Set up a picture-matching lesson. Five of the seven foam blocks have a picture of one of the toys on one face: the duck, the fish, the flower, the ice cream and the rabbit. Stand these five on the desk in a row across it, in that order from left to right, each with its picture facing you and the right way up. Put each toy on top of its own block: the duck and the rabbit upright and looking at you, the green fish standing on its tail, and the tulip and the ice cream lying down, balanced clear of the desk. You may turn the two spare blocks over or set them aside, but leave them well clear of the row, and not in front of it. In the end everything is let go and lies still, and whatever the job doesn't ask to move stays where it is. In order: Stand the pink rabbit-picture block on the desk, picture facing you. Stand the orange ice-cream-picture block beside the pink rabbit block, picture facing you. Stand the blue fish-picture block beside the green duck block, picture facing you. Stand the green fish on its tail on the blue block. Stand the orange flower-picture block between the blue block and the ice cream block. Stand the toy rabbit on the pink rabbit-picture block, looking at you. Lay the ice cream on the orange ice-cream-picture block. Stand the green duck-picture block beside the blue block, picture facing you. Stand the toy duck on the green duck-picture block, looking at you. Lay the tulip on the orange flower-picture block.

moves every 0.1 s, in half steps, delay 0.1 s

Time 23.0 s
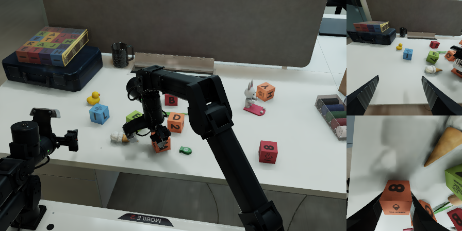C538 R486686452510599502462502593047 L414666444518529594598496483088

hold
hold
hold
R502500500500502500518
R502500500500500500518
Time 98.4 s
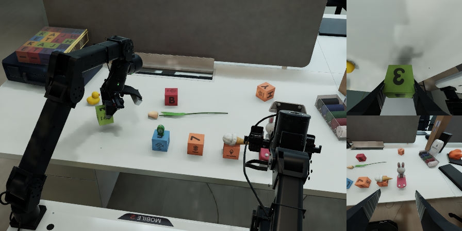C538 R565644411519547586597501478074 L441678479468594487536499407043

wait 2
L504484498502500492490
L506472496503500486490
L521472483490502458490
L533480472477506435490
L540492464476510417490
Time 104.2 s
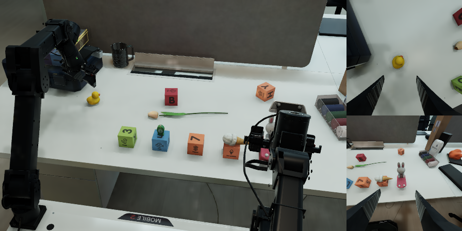C538 R565644411519547586597501478074 L420668512522595524581496442065

L494490506506496506500
L492490506504498506500
L492490504504498506500
L492490504504498506500
L494496502
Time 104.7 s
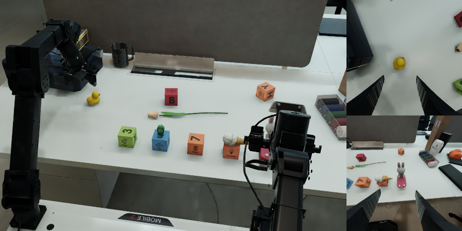C538 R565644411519547586597501478074 L419667512521594526582498443065

L498496502
hold
hold
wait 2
L504520506
L509540512
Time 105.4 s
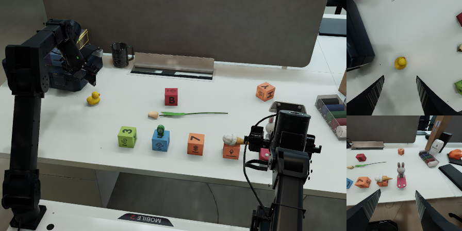C538 R565644411519547586597501478074 L419667513519594527582500443065

L511556518
L513568521
L511568520
L511560518
L509546516
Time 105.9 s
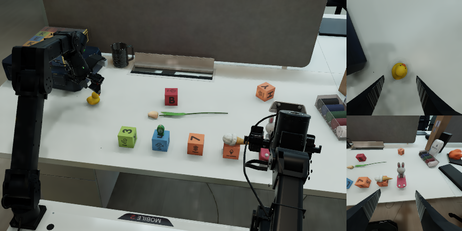C538 R565644411519547586597501478074 L421679516519594527582500443065

L507536512
L504528506
L502522504
L502516502
L500512500
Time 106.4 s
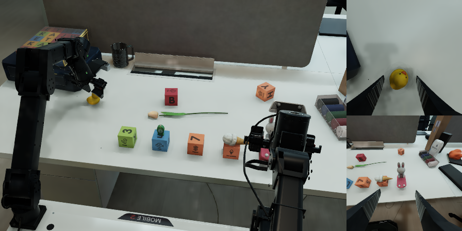C538 R565644411519547586597501478074 L423684518519594528582500443065

L500510500498500500460
L500510500498500498460
L500510500498500500460
L502506500498500500478
L500504500498500500482
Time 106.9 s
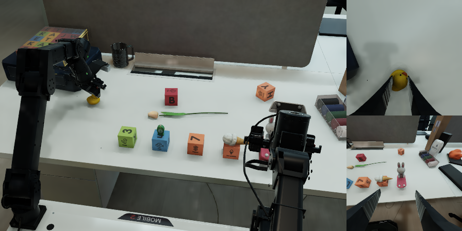C538 R565644411519547586597501478074 L423685518519594528582500443029

L500504500500500500482
L500504498500500500483
L500488500
L500472498
L500456496
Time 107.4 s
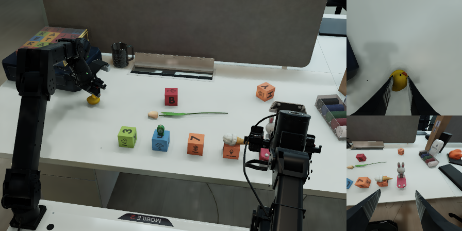C538 R565644411519547586597501478074 L423684518519594528582500443028

L500446496
L500462496
L500484494
L500496492
L500496496
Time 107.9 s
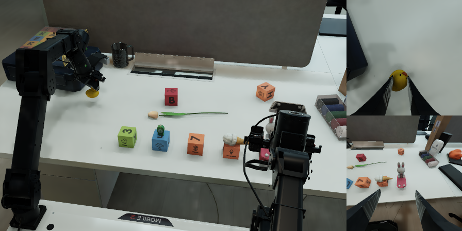C538 R565644411519547586597501478074 L423677519519594528582500443028

L500496496
L500496496
L500496498
L500496498
L500496500
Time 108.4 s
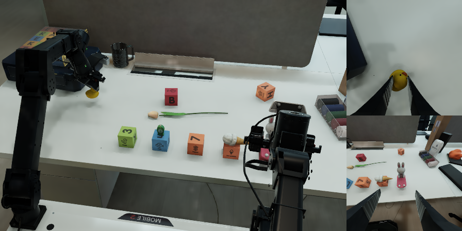C538 R565644411519547586597501478074 L423678518519594527582500443028

L500496500
L500496500
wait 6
L506484492498508502490
L509468482498516502490
L530466449496546508490
L546472422493572512490
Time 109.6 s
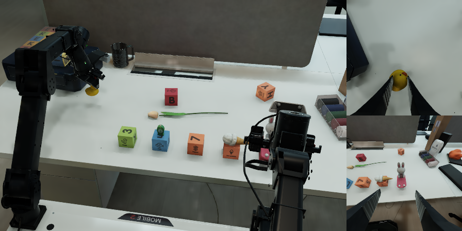C538 R565644411519547586597501478074 L424673516519595525578501438028

L560478407493588514490
L561484401493592512490
L556490401492594508490
L554490405494594506490
L554492405494596504490
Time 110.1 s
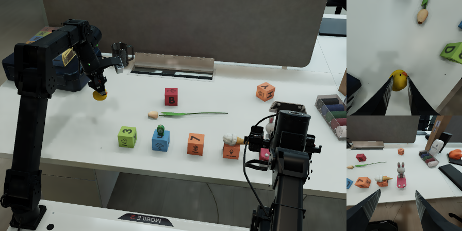C538 R565644411519547586597501478074 L438667495521597507523502403028

L556492405492596502490
L554492403492596498490
L552494404492596494490
L552498406492596492490
L552500408490596492490
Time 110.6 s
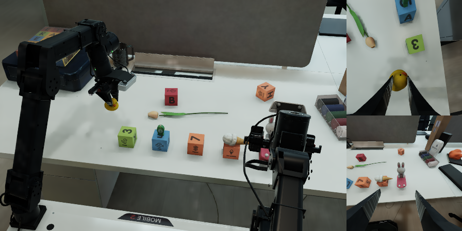C538 R565644411519547586597501478074 L451664474519597488450499413028

L548508412488590491490
L542514416487582489490
L527528439490560490490
L518536459494540492490
L509536482496520496490
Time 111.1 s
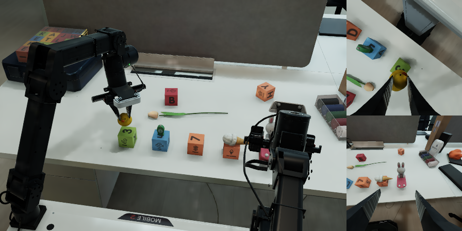C538 R565644411519547586597501478074 L461667456513595472410499457028

L506530494498508496490
L502522496
L502518496
L502508496
L502504494
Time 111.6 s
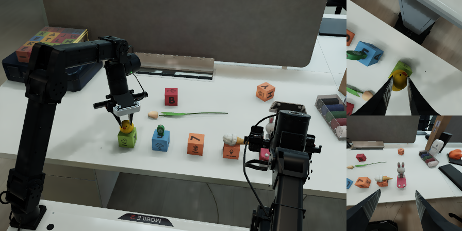C538 R565644411519547586597501478074 L462672455512595472407501462028

L500504494
L500504494
L500504494
L500502494
L500502496
hold
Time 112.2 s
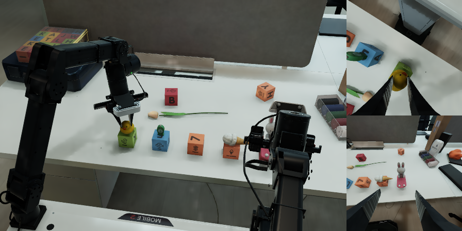C538 R565644411519547586597501478074 L462672455513595471407501463028

hold
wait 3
L500502500500500502519
L500502500500500502519
L500500500500500500513
hold
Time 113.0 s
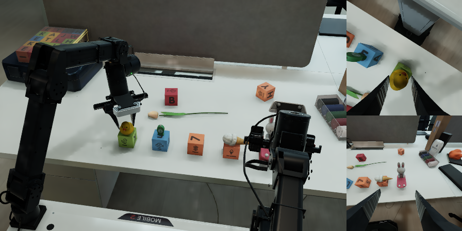C538 R565644411519547586597501478074 L462672454513594470407501463044

L498486504500500500513
L498472508500498500513
L499454532502476500507
L502446552502454498500
L509462570500432496500
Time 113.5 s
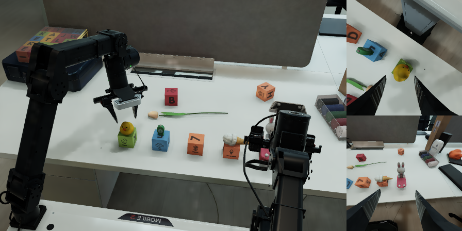C538 R565644411519547586597501478074 L463666459516595473411502455057

L515484575498422494500
L524500579494418490500
L528504585495416486500
L530506589493416482500
L530508593493416480500
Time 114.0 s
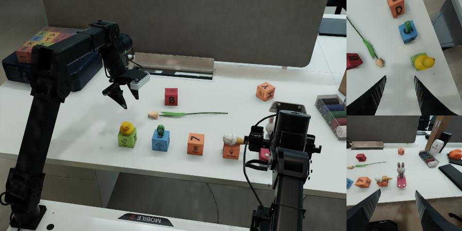C538 R565644411519547586597501478074 L465664477533593485452503412057

L534518589491424478500
L538524582489434476500
L535526554493460482500
L529524529500482490500
L519510513502494494500
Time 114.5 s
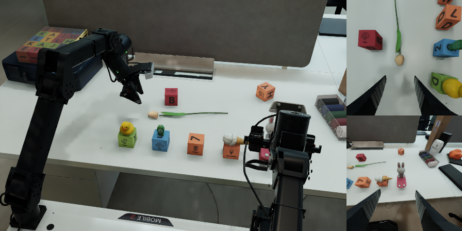C538 R565644411519547586597501478074 L471671493548588498498498400057

L514502507
L506496506
L506496508
L504496508
L504494506
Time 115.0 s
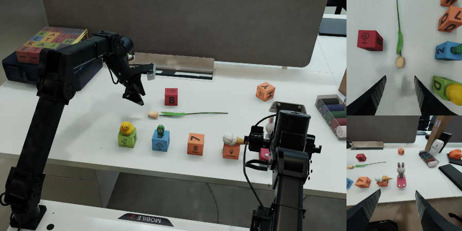C538 R565644411519547586597501478074 L472673494548587498500498400057

L504496506
L502496504
hold
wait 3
L512520501
L522542503
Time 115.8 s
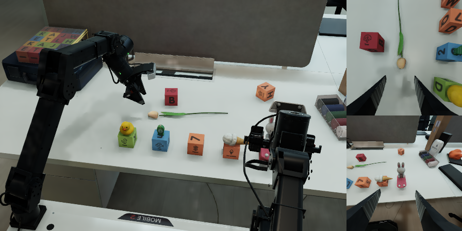C538 R565644411519547586597501478074 L473672494550587499500499400057

L530562501
L532570501
L528562503502502502500
L524556505
L518542505
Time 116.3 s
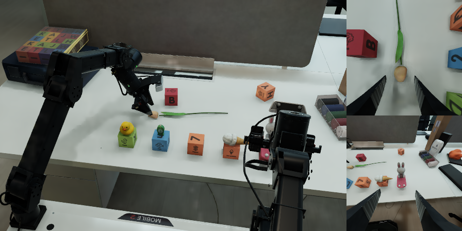C538 R565644411519547586597501478074 L480685494550586499499499400057

L512534503
L506524502
L502518500
L500512500
L498508500
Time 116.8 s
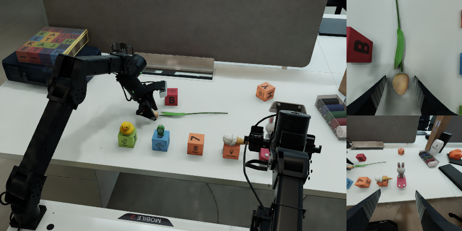C538 R565644411519547586597501478074 L482690495550586499499500400057

L498508500500500504460
L498506500500500502460
L496506498500500502466
L498504498500500502478
L498504498500500502478
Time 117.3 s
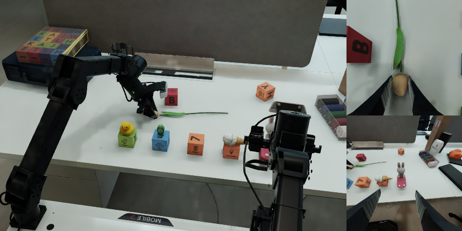C538 R565644411519547586597501478074 L483691495550586499499500400033

L496504498500500502478
L496488498
L496472498
L496456498
L500442500
L502454500
L502474498
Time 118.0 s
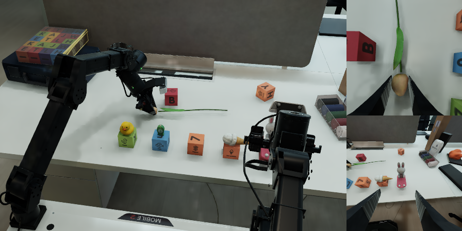C538 R565644411519547586597501478074 L482686495548588499499499400033

L502486498
L504488498
L504488500
L504488500
L502488500
L502490500
L502494500
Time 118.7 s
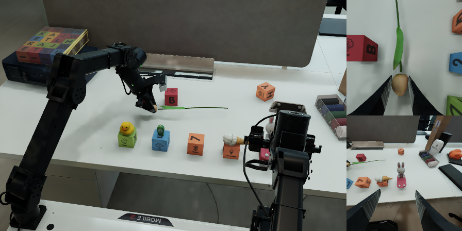C538 R565644411519547586597501478074 L482684495549587499499500400033

L502496500
hold
hold
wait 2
L500478496498498502490
L502456494
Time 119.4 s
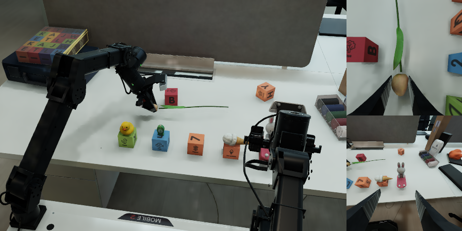C538 R565644411519547586597501478074 L482682495549587499499499400033

L512434461496484508490
L521424427493470516490
L532430402493458518490
L533450396493450518490
L529472399497446518490
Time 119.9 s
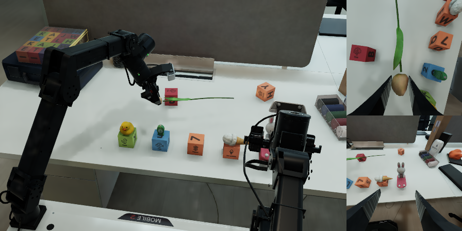C538 R565644411519547586597501478074 L487665480542591504516497401033

L531476400501442514490
L535480398506442506490
L535484398510442500490
L537496400512442493490
L539506400513442487490
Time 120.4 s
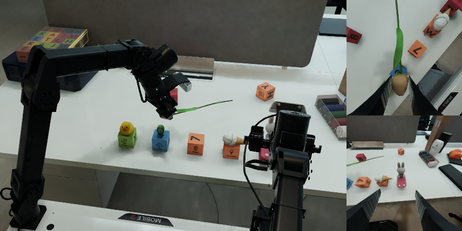C538 R565644411519547586597501478074 L495660451531593519552500415033

L536536414513448483490
L533560426513454479490
L520570463511466483490
L514564491510478490490
L509544512508486494490
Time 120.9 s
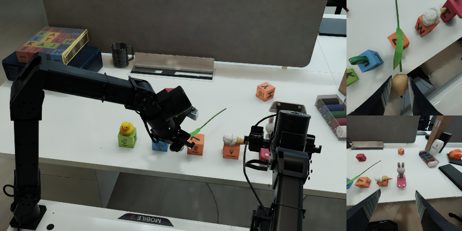C538 R565644411519547586597501478074 L501671431531589533574499433033

L507538514508492498490
L502530510506496500490
L500526510506496500490
L500520510506496500490
L500518510506496502490
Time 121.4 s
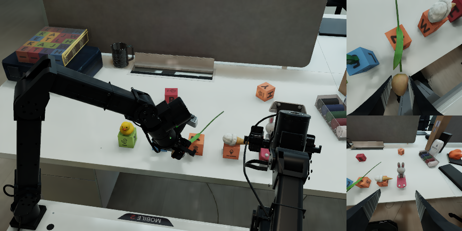C538 R565644411519547586597501478074 L502678431533588535576498435033

L498512510504496502490
L498510508504496502490
L498508508504496502490
L496508508504496502490
L496508508504496502490
L496508508504496502490
L498506508
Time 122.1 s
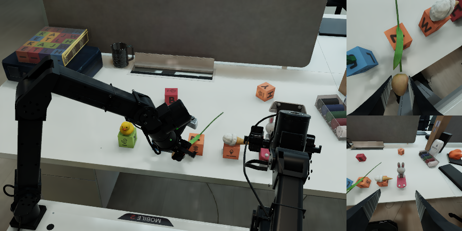C538 R565644411519547586597501478074 L502679431533587536577498436033

L498502506
hold
hold
hold
hold
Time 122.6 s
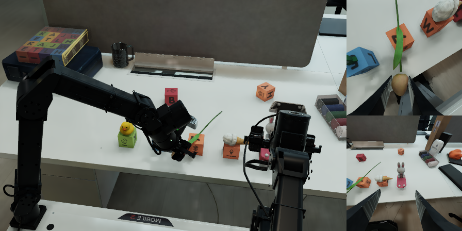C538 R565644411519547586597501478074 L502679432532587538578499437033

L500500500500500500517
L500500500500500500517
L500500500500500500513
hold
L496484494500502500513
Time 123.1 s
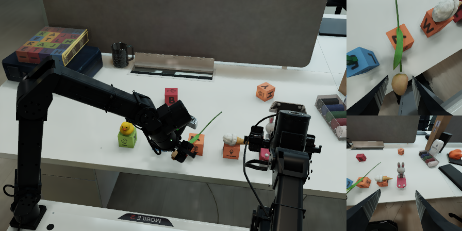C538 R565644411519547586597501478074 L502679432532587538578499437048

L491468488500504500513
L465430484502504498507
L443402479502506494500
L410408492504504490515
L386432503503502488515
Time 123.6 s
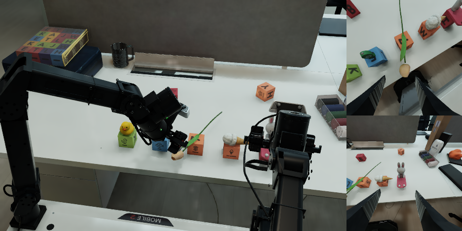C538 R565644411519547586597501478074 L495665430536585539577497436063

L373450516507498488509
L375456518509496484500
L375462520513492483500
L377466522515488483500
L377468524517482485500
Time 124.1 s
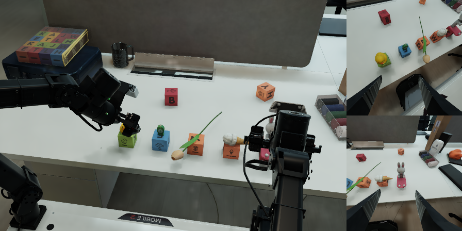C538 R565644411519547586597501478074 L463653435543576549581491442075

L377470524519478487500
L375472524522472491500
L375474522524468495500
L375478520526464499500
L375480520526460503500
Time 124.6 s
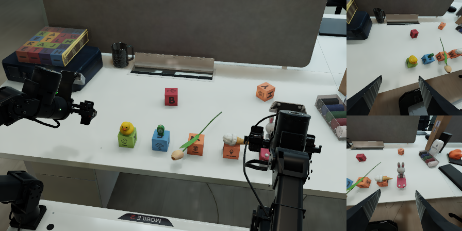C538 R565644411519547586597501478074 L431645441533560573593492465075

L386486507524462505500
L396488497524464507500
L439500481516480505500
L477508473508494504500
L499508480
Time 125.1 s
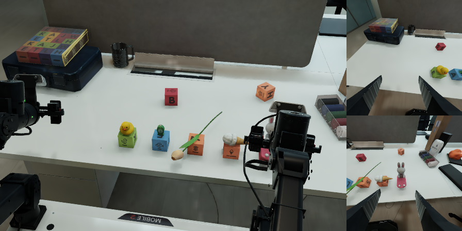C538 R565644411519547586597501478074 L406643440506546589600499494075

L504506492
L506502500
L506500500
L506500500
L506500500
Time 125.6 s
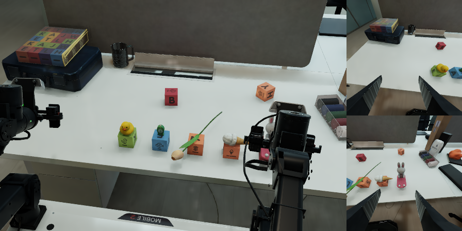C538 R565644411519547586597501478074 L406644439506546589600499494075

hold
hold
hold
hold
hold
hold
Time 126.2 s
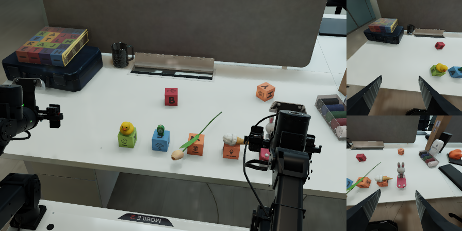C538 R565644411519547586597501478074 L406644439507546589600499493075

hold
hold
hold
hold
hold
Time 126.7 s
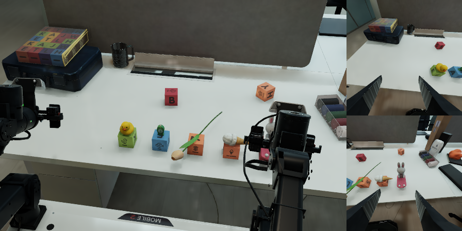C538 R565644411519547586597501478074 L406644439507546589600499493075

hold
hold
hold
hold
hold
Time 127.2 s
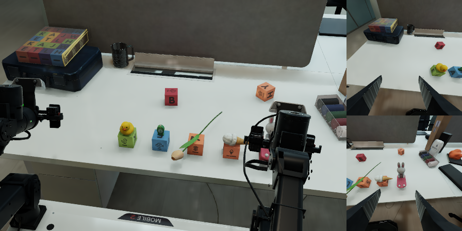C538 R565644411519547586597501478074 L406644439507546589600499493075

done
